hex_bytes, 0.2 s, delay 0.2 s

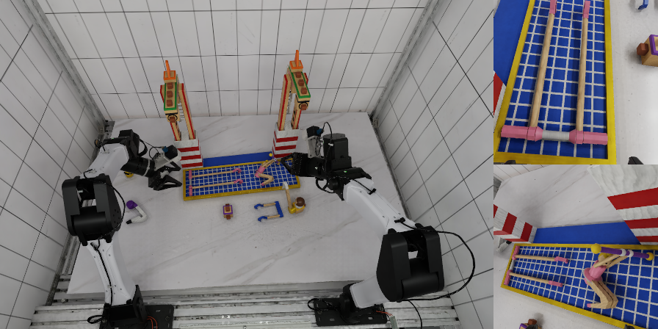R 137 756 514, -60 56 57, 79 54 30, 53. L -234 841 509, 76 64 9, 20 -11 -97, 65. Camera 933, 0 83 55, 100 0 0

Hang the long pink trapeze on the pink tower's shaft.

8008008008008008006EC80B7CF85680180985F4E0
